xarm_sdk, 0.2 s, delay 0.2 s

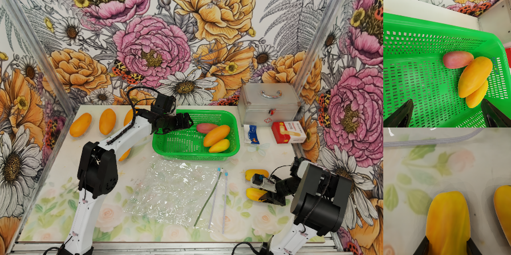R 244 -338 21, 12 54 -83, 97 -23 -1, 38. L 524 -25 130, 48 -52 -71, -19 -85 49, 87. Camera -136 -47 878, 65 -2 -76, -1 -100 1
right.set_servo_cartesian([243.6, -337.5, 21.0, -179.1, -33.8, 76.4])
right.set_gripper_position(338)
left.set_servo_cartesian([524.4, -25.3, 130.2, 145.1, -30.4, 6.9])
left.set_gripper_position(770)

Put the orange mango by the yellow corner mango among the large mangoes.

right.set_servo_cartesian([246.4, -337.2, 23.4, -180.9, -34.9, 77.5])
right.set_gripper_position(0)
left.set_servo_cartesian([501.8, -80.6, 107.5, 141.1, -41.5, -4.6])
left.set_gripper_position(762)
